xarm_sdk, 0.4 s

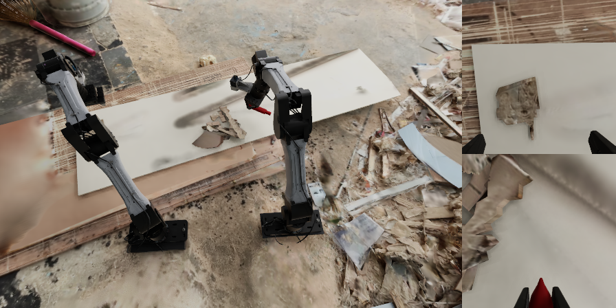R 485 -131 62, 12 24 -96, 85 -52 -2, 22. L 461 489 144, 25 12 -96, 25 -97 -6, 94. Camera -180 -20 891, 47 -2 -88, -6 -100 -1
right.set_servo_cartesian([484.9, -130.7, 62.5, -178.7, -15.8, 58.2])
right.set_gripper_position(198)
left.set_servo_cartesian([460.5, 488.8, 144.0, -176.6, -15.7, 13.7])
left.set_gripper_position(847)

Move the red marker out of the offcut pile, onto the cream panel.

right.set_servo_cartesian([490.1, -158.1, 38.0, -179.2, -16.2, 55.7])
right.set_gripper_position(158)
left.set_servo_cartesian([460.4, 488.7, 144.2, -176.6, -15.7, 13.7])
left.set_gripper_position(850)
